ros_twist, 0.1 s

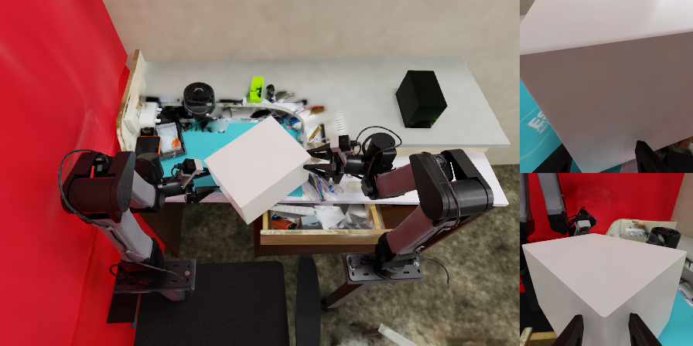R 260 -114 151, 16 99 -2, 99 -16 7, 40. L 256 158 61, 27 -94 -22, -96 -27 -4, 54. Camera -191 45 861, 50 -3 -86, -4 -100 1

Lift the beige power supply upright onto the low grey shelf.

right_twist: {linear: {x: -0.007, y: 0.039, z: 0.053}, angular: {x: 0.04, y: -0.08, z: 0.09}}
right_gripper: {position: 0.037}
left_twist: {linear: {x: 0.018, y: 0.011, z: 0.016}, angular: {x: -0.08, y: -0.31, z: 0.05}}
left_gripper: {position: 0.052}
